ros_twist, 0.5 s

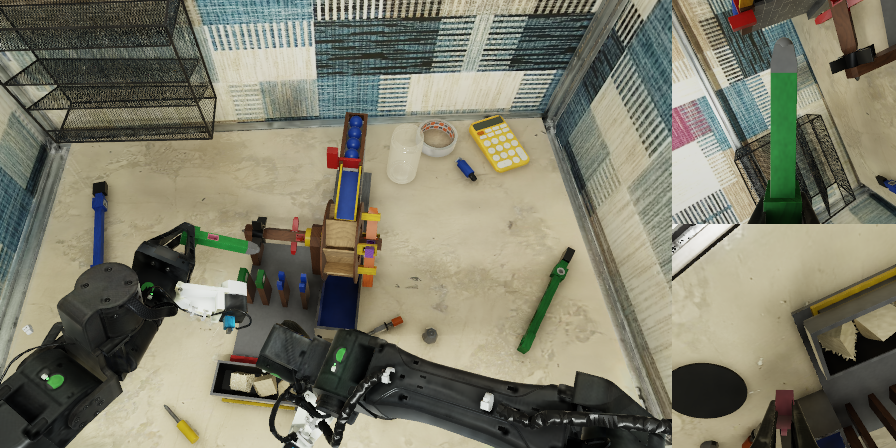R 148 -31 84, 13 11 -99, 54 83 16, 11. L 324 152 269, 92 -22 -32, -20 42 -88, 20. Camera 19 -46 827, 49 -2 -87, -5 -100 -1

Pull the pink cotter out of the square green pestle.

right_twist: {linear: {x: -0.029, y: 0.006, z: -0.048}, angular: {x: -0.14, y: -0.04, z: 0.24}}
right_gripper: {position: 0.000}
left_twist: {linear: {x: 0.000, y: 0.000, z: 0.000}, angular: {x: 0.00, y: 0.00, z: 0.00}}
left_gripper: {position: 0.000}
